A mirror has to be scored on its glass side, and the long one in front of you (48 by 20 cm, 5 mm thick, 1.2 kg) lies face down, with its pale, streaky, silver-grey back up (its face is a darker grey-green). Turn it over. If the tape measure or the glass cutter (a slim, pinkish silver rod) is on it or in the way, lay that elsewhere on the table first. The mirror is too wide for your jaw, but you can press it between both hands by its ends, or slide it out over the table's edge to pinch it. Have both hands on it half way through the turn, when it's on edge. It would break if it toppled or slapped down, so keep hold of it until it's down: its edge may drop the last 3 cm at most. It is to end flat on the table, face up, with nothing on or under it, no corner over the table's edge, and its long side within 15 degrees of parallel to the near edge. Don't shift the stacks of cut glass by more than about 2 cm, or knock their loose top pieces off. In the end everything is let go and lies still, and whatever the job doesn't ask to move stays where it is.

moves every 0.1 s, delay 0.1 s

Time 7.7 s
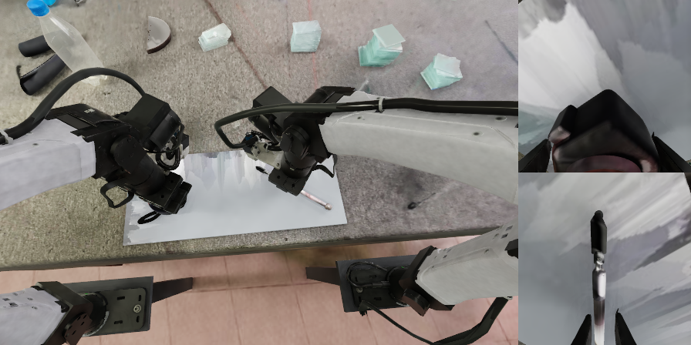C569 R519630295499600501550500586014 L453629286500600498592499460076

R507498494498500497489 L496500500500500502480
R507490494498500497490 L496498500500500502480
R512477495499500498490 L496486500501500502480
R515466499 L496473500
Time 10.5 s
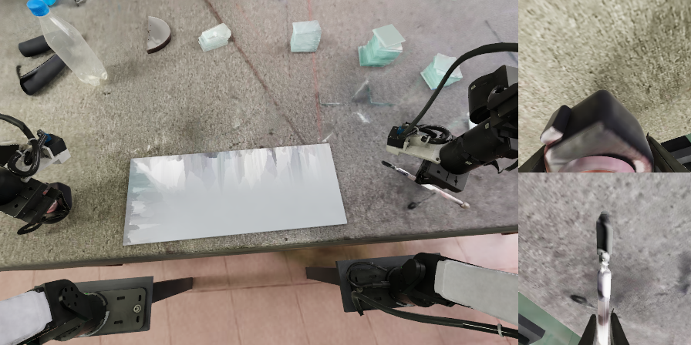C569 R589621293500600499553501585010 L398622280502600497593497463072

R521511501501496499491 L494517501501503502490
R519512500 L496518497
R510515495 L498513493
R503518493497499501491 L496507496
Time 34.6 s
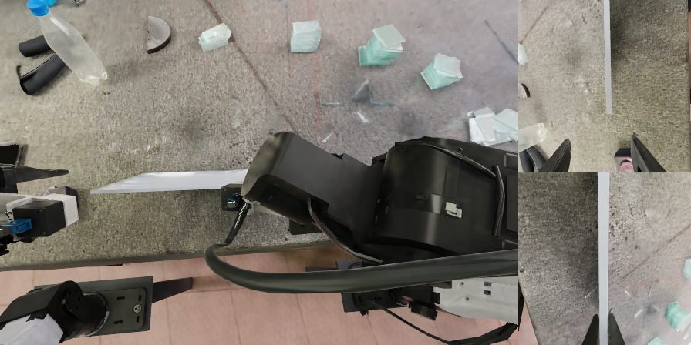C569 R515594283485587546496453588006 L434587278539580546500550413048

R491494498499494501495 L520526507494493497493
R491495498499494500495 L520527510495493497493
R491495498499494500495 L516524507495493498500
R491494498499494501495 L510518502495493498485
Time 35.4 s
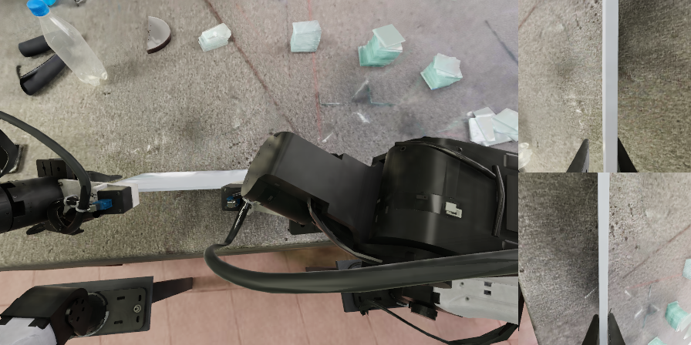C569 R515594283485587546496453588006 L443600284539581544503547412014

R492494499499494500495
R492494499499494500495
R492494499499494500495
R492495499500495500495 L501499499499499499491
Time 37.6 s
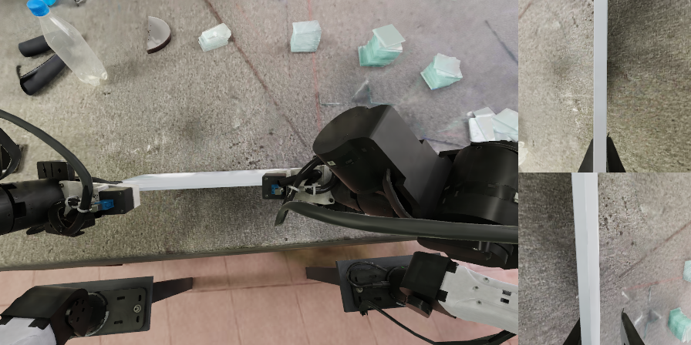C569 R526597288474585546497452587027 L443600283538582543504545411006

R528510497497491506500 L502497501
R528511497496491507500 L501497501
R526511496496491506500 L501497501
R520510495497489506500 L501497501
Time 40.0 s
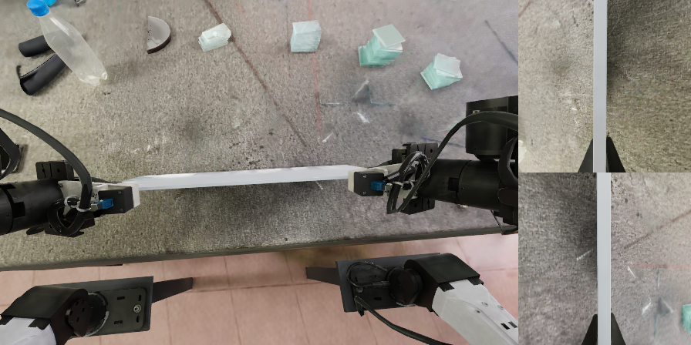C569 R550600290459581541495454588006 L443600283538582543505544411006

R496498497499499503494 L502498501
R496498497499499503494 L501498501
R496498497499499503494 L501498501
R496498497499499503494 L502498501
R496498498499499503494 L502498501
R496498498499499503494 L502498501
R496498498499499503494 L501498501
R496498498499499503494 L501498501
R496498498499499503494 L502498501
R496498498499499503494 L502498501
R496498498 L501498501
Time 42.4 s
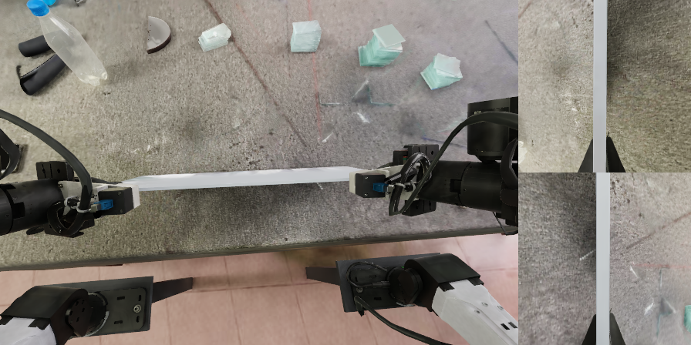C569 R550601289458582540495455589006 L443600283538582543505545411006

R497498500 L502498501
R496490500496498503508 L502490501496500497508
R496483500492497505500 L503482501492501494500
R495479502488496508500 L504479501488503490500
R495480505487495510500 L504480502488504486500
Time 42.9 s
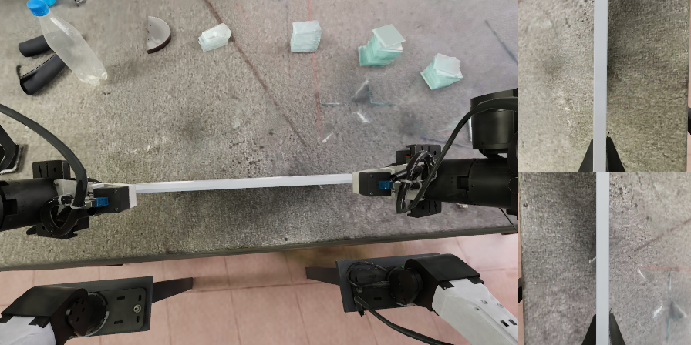C569 R550599286455584530496464593006 L443598280539585534505535407006

R496483507488495511500 L504482502488504483500
R498487506488495512500 L504485501488505481500
R500491506487496512500 L503489502488504480500
R501495507487497511500 L502492503488503480500
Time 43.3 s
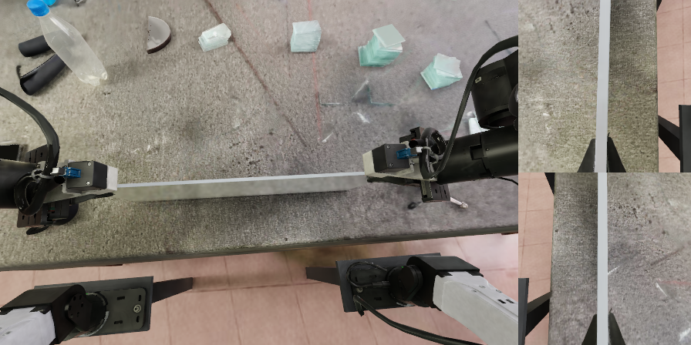C569 R548595286443582509495486599006 L442595279551585515508513401006

R503499510487500511500 L500496507489500480500
R504503512487503511500 L499500510489497480500
R504507517487507511500 L499503515489492481500
R503509520486510510500 L499506518488489482500
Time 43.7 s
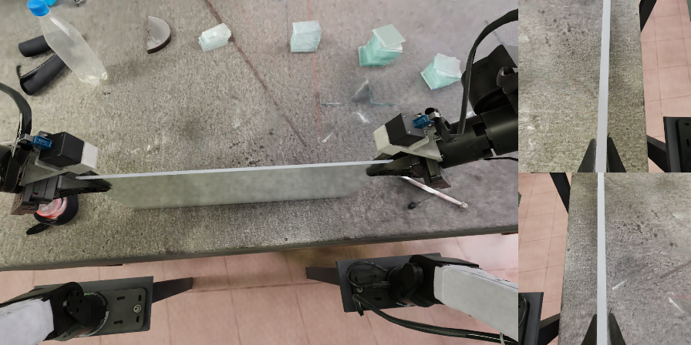C569 R547594289430571497497502600006 L441594282566575505510498401006

R503512521483512509500 L499508520485486483500
R502515522481513508500 L499511522482484483508
R501518524478515506508 L500514524479483485500
R501521525476516505500 L500517525477482486500
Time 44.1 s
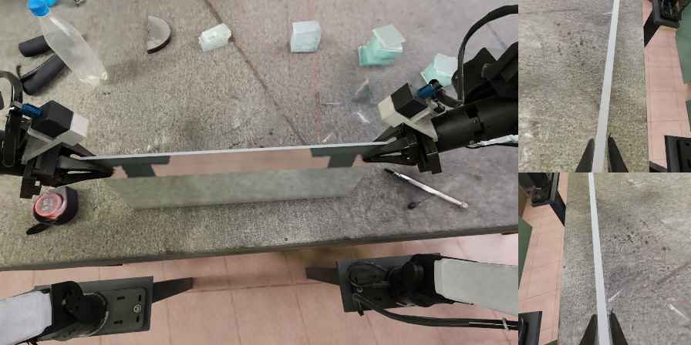C569 R547595296421561495506516598009 L441595289577564504519484403009

R501525525475516502508 L500521526475482490508
R501528525475515500500 L501525526475482492500
R501532523474515497508 L500529525474482494508
R502535522474514496500 L499533523474483495500
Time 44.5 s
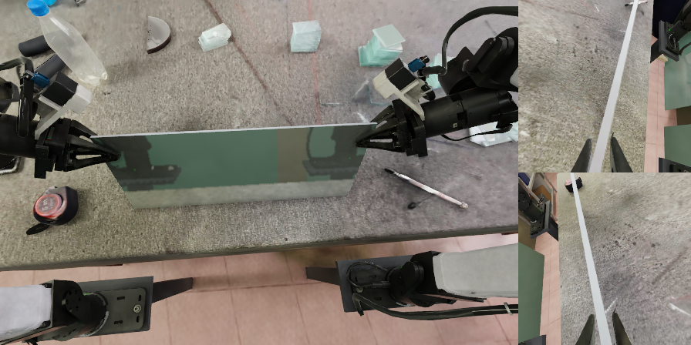C569 R546598305415553497520538590013 L441598298582557506533462413014

R502538518473513494508 L499536519473484497508
R503541514473511493500 L499538516473486498500
R503542511474511492508 L499540512473487500508
R502544508474510491500 L499542509473488501500
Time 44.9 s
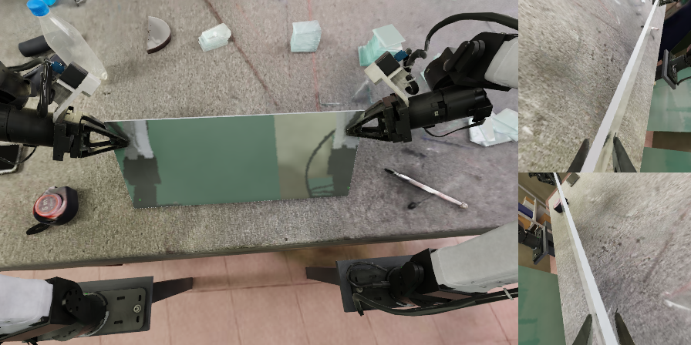C569 R545604314413549499532559574017 L440604307585553509544442431018

R502544505474510488500 L500543505473488504500
R502545503474510486508 L500543503472488506508
R502544500474510485500 L500543500472488508500
R502545498474510484500 L501544497472488509500
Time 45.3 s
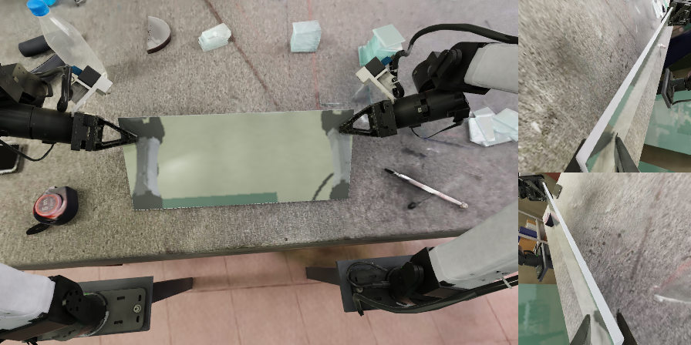C569 R545612319414551500543572554020 L439613313584554510552429453020

R502543494476509485508 L501543492474490508508
R502541491479507486500 L501541488477491507500
R502538488482505488500 L501538485480493506500
R502534487485503489500 L501534484482495505508
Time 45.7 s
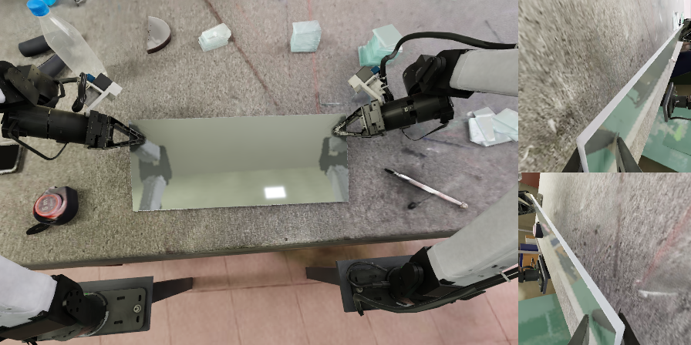C569 R546620321417556499552578534022 L439620315580559510559424473023

R502528488489501490508 L502528484486497504500
R502526489491501490500 L503526484487498504500
R503524490493500490500 L503525484488498503500
R503525490492500491500 L503525484488498503500
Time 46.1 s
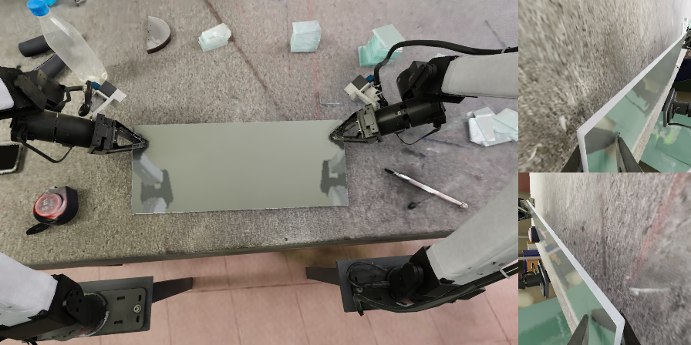C569 R545624320419558497556579524022 L438624315579561509561423482023

R503525490492500491500 L503526484488498503500
R502524490493500492500 L503525484488498503500
R503521490495499492500 L503522484490500503500
R502518490496498492500 L503519484491501503500
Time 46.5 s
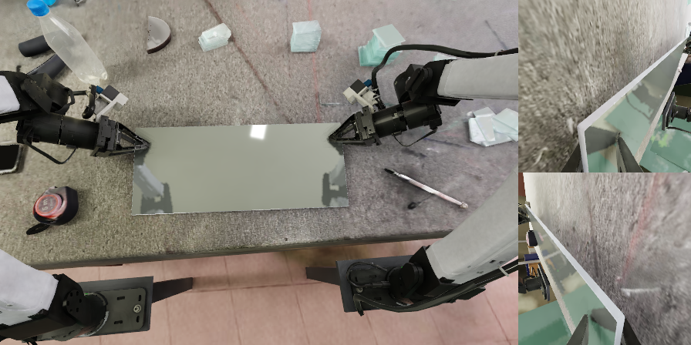C569 R546627320419559497558580518023 L438627315578562509562423488023

R502517490497498492500 L503517484492501502500
R502516491498497493500 L503517485493501502500
R502515491498497493500 L503516485494501502500
R502515491498497493500 L503515485494501502500
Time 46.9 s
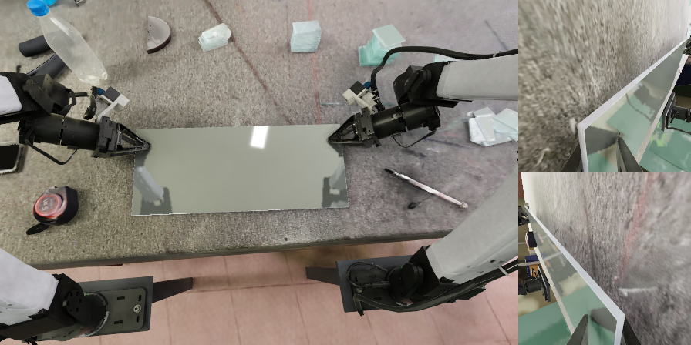C569 R546628320420559497558580517023 L438628315578562508563423489024

R502515491498497493500 L503515484493501502500
R502514491498497493500 L503515484493501502500
R502514491498497493500 L503515485494501502500
R502514491498497493500 L503515485494501502500
R502514491498497493500 L503515484494501502500
R502514491498497493500 L503515484494501502500
R502514492499497493500 L503514485494502502500
R502512493499496493500 L503513486495502502500
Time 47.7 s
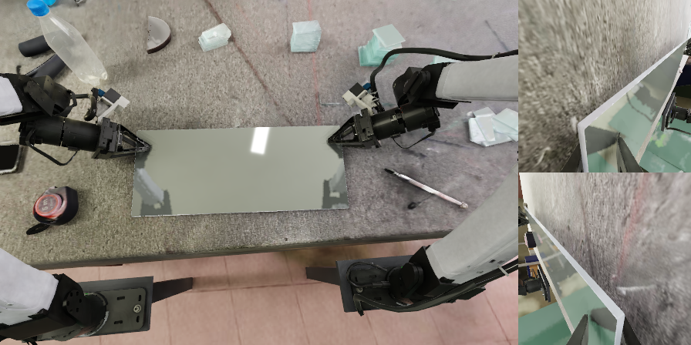C569 R546628319420560496559580515023 L438628314578562508563423490024

R502510494500496494500 L503512488496502502500
R503510495500496494500 L503512488496502502500
R503510495500496494500 L503512488496502502500
R503510495500496494500 L503512488496502501500
R503510495500496494500 L503512488496502501500
R503510495500496494500 L503511488496502502500
R503509495501496494500 L503511488496502502500
R502508496501496495500 L503511488496502501500
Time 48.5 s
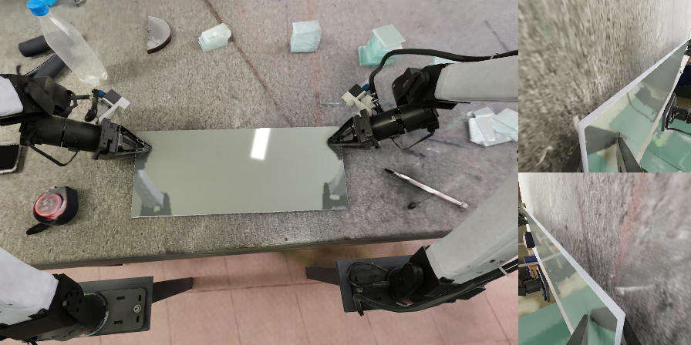C569 R546629319420560496559579515023 L438629314577563507563423491024

R502508496501497496500 L504511489497502501500
R502507496501497496508 L504510489497502501500
R502507496501497496500 L504510489497502501500
R502506496501497497500 L504510489497502501500
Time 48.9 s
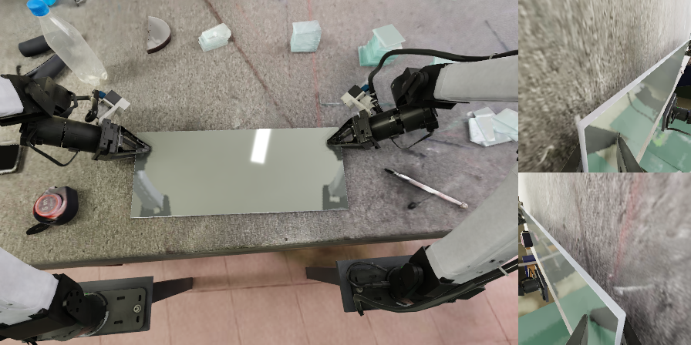C569 R546630319421562495560578515024 L438629314577563507564423492024

R502505496501498498500 L504509489498503501500
R502505497501498498500 L504509489498503501500
R502505496500498498500 L504509490498503501500
R503504497501498497490 L503509490498503501490
R504504497501498497490 L502509490498502501490
R505503497501498496514 L501510490498502502514
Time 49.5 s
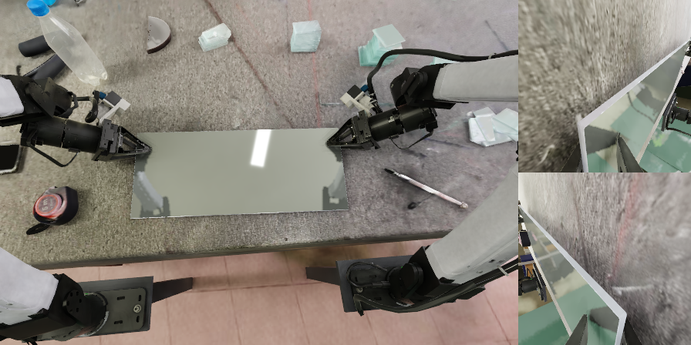C569 R546630319422562495561578515024 L438630313577563507564423493024

R507503497501498496505 L499510490498502503506
R512501499501499497505 L494509489498502503505
R519502500500500496500 L487510489498502504500
R525501502500501496500 L481509490499503503500
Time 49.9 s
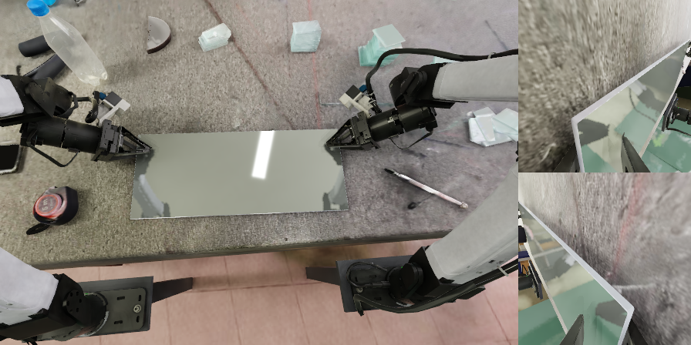C569 R546630318423564493562576519031 L438630313577564506564424494031

R530502504500502497500 L476509491500503504500
R534499507501503498500 L473506494502503504500
R535496509502504498500 L474503493502504504500
R535476509503503499500 L473485493501505503500
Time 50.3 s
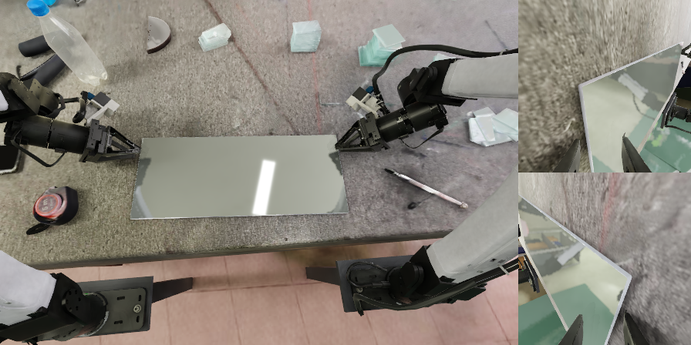C569 R552630316426567490565574518032 L432628312576565506565424496032

R533455510502503500500 L472468493501505503500
R530448514505503501500 L473464496504505504500
R527449516508504500500 L476465497506505505500
R520463513509504500500 L484479496506505505500
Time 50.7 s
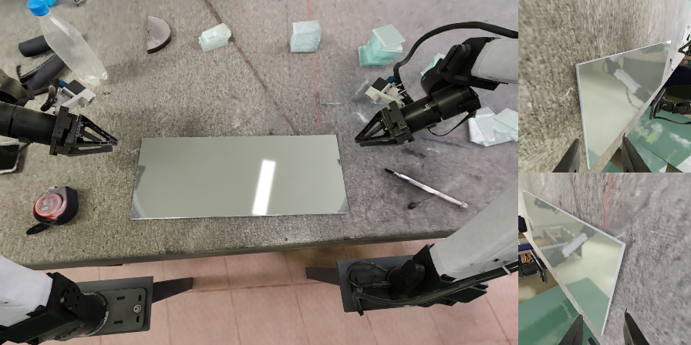C569 R560620316427567486565575514032 L425616311577564504564423499032

R514475511508504500500 L490491496506505505500
R510484509506504501500 L494501494504505504500
R508487507504505501500 L495503493502504503500
R508487508504505502500 L495503493502504503500
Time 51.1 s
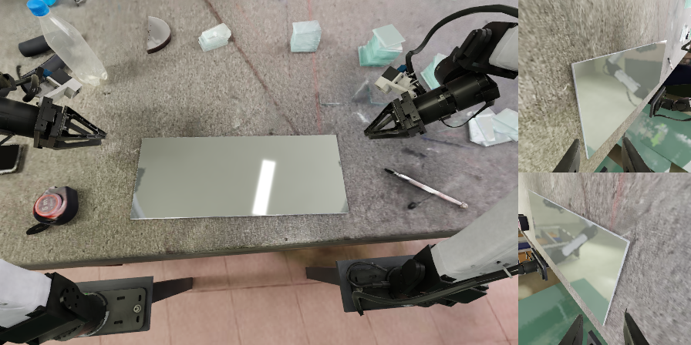C569 R562616317427568488565573518032 L423612312576565505565424496032

R508487508504506502500 L495502494502504503500
R508487508504506502500 L495503494502504503500
R508487508504506502500 L495503494502503504500
R508487508504506502500 L495503494502503503500
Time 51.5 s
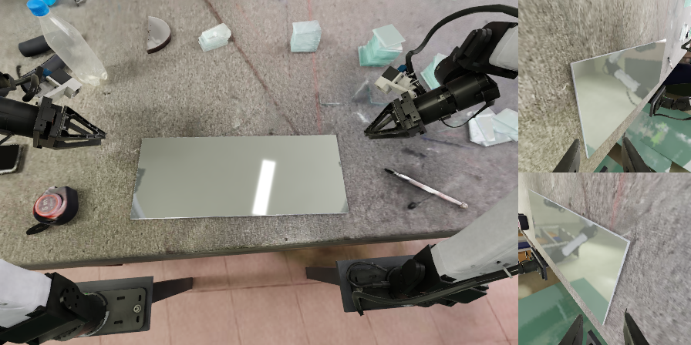C569 R562616317427568488565573519032 L423612312576564505565424495032

R508487508504506502500 L495503494502503503500
R508487508504506502500 L495503494502503503500
R508487508504506502500 L495503494502503503500
R506487508504505501500 L495503494502503503500
R502489506503504501500 L495504494502503503500
R500493504 L496503494501503503500
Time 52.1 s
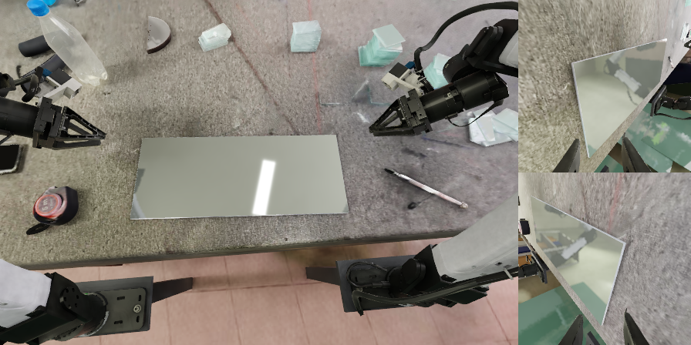C569 R564614319427568492566573519032 L422612311576565505565424495032

R499496502 L498502495501502502500
R500497502 L499502496
R500497502 L499501496
R500497502 L499501496
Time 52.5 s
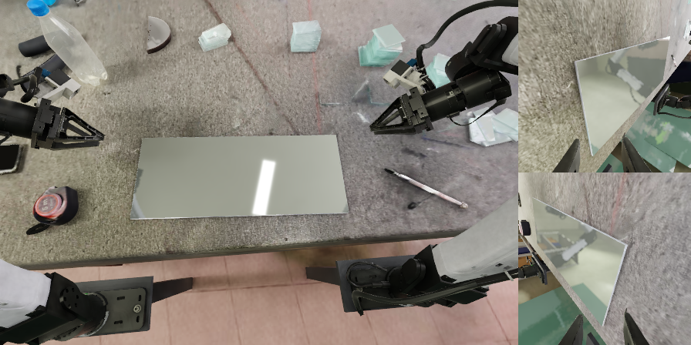C569 R564613319427568493566573519032 L421612311575566504566425493032

R500497502 L499501496
R500498502 L499501496
R500498501 L499501496
L500502496
L501502496
L501503497
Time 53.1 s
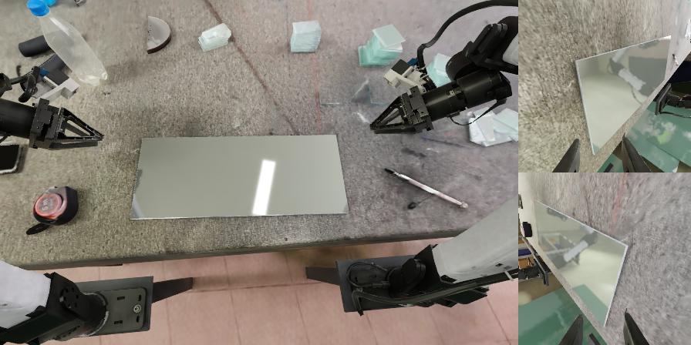C569 R564613319426567494566573518032 L421612311575567505567426492032

L501503498
L501503498
L501503498
L501503498
L501503498
L501502498
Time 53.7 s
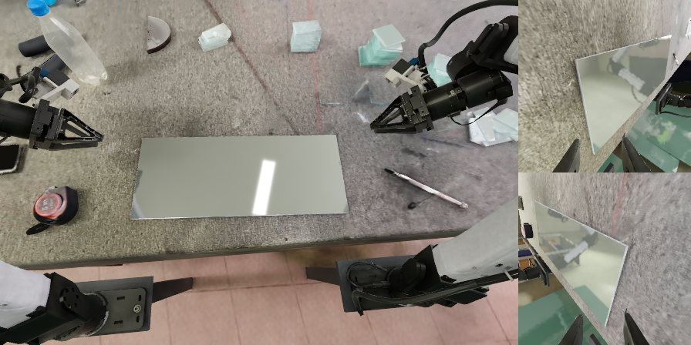C569 R564612319426567494566573517032 L421612311575567504567426492032

hold
hold
hold
hold
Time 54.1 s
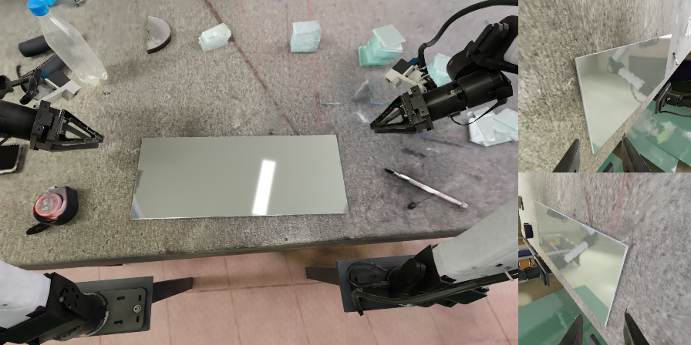C569 R564612319426567494566574517032 L421612310575566504566426493032

hold
hold
hold
hold
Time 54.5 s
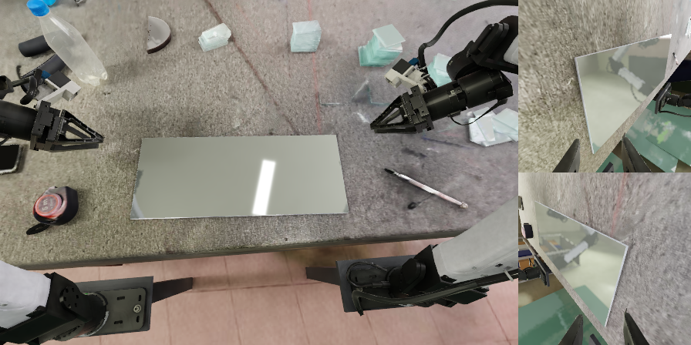C569 R564612319426567494566574517032 L421612310575566504566426493032

done
